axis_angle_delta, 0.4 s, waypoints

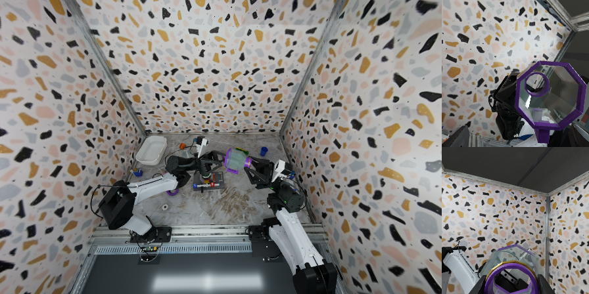R 147 -159 456, 27 78 57, 93 -36 5, 45. L 195 -65 409, -14 -91 39, -77 35 54, 92. Camera -138 -48 898, 64 -2 -77, -1 -100 1

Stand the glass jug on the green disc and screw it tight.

right position: 1.2 -0.1 -0.7; rotation: 0.03 0.92 -0.40 3.3; gripper: 0.0
left position: -0.2 0.2 0.4; rotation: -0.65 -0.76 0.00 0.7; gripper: 9.4
